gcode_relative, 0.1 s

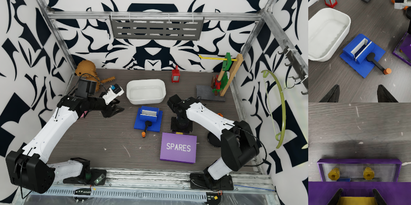R 221 -154 100, 2 0 -100, -8 -100 0, 36. L 280 143 235, 39 -65 -66, -85 -52 1, 50. Camera -169 -36 925, 56 2 -82, 4 -100 0

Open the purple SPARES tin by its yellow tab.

T1 G91 G1 X-6.8 Y-0.2 Z9.5 A-0.7 B-4.3 C-0.1 S0.0
T2 G91 G1 X0.0 Y0.0 Z0.0 A0.0 B0.0 C0.0 S49.8
